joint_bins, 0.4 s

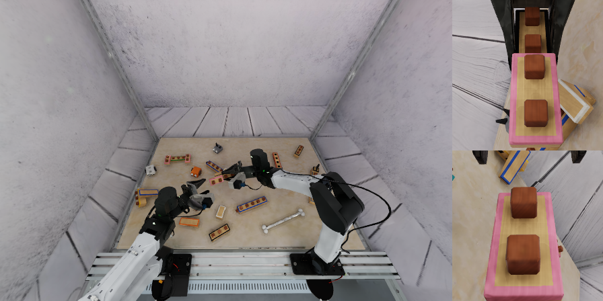R joints 33 109 64 18 -53 -82, 331 69 168, 2 96 -28, 50 23 83, 31. L joints -17 44 17 11 24 66, 263 154 189, 72 -64 -26, -51 -23 -83, 57. Camera -43 62 784, 65 0 -76, 0 -100 0

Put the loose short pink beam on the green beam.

128 127 128 127 126 127 0 127 130 128 130 127 128 159
